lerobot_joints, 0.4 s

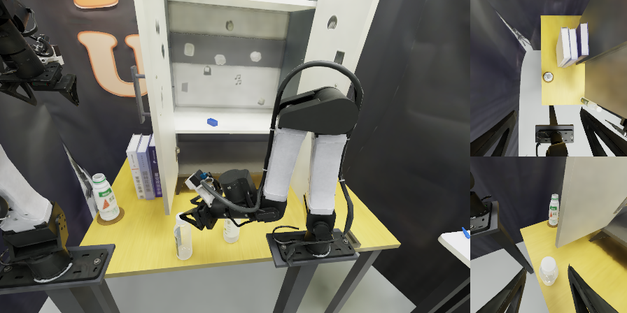R joints 73 100 12 64 10 4, 128 22 232, 42 82 -39, 89 -46 0, 58. L joints 14 78 98 -85 7 12, 272 357 494, 45 -1 -89, 0 -100 2, 92. Camera -320 -18 683, 84 -15 -52, -14 -99 7
{"right_j1.pos": 73.2, "right_j2.pos": 99.8, "right_j3.pos": 11.9, "right_j4.pos": 64.1, "right_j5.pos": 10.1, "right_j6.pos": 4.4, "right_grip.pos": 63, "left_j1.pos": 13.6, "left_j2.pos": 77.6, "left_j3.pos": 98.3, "left_j4.pos": -85.3, "left_j5.pos": 7.3, "left_j6.pos": 11.9, "left_grip.pos": 100}

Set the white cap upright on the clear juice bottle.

{"right_j1.pos": 73.6, "right_j2.pos": 98.6, "right_j3.pos": 11.0, "right_j4.pos": 63.3, "right_j5.pos": 11.1, "right_j6.pos": 4.8, "right_grip.pos": 63, "left_j1.pos": 13.6, "left_j2.pos": 77.6, "left_j3.pos": 98.3, "left_j4.pos": -85.3, "left_j5.pos": 7.3, "left_j6.pos": 11.9, "left_grip.pos": 100}
